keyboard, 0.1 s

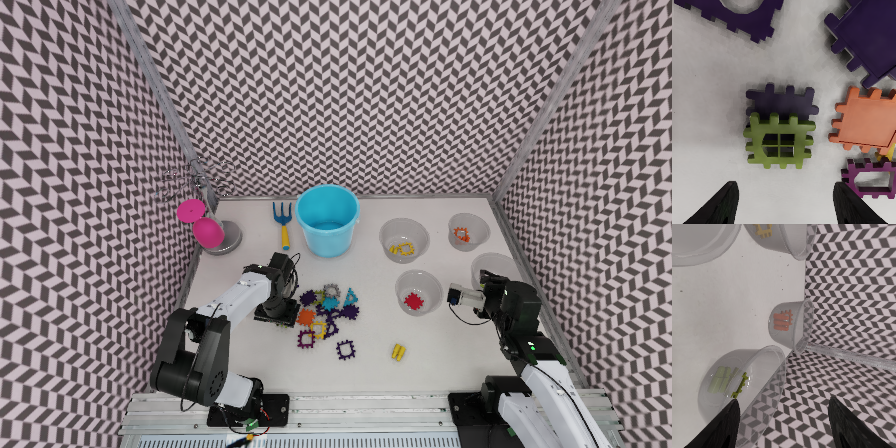R 391 736 381, 7 48 87, 3 -88 48, 63. L -171 849 322, 1 100 -2, 98 -2 -21, 68. Camera 892, -1 78 63, 100 1 0

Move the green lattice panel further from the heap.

-
